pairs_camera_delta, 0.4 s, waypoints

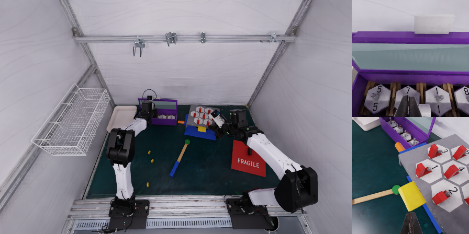R 199 60 822, -61 -2 80, 66 -56 49, 0. L -170 -52 1022, 3 -32 95, 100 4 -1, 0. Camera 887, 0 -66 -75

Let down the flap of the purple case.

R: position x=+0 y=+0 z=+0 rotation rx=-0.1 ry=+0.1 rz=+0.1 grip=-1 | L: position x=-30 y=+33 z=-16 rotation rx=-21.0 ry=+1.0 rz=+0.7 grip=+1
